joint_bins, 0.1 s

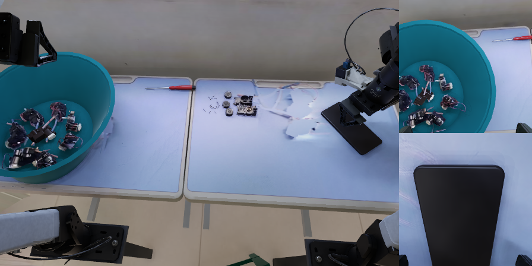R joints -9 112 80 -59 0 -42, 350 -364 51, -1 0 -100, 55 -84 -1, 92. L joints 12 76 98 -83 7 12, 274 346 315, 49 -1 -87, -3 -100 0, 92. Camera -30 8 618, 47 7 -88, 7 -100 -4

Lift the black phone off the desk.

128 129 125 133 128 128 255 128 128 128 128 128 128 255
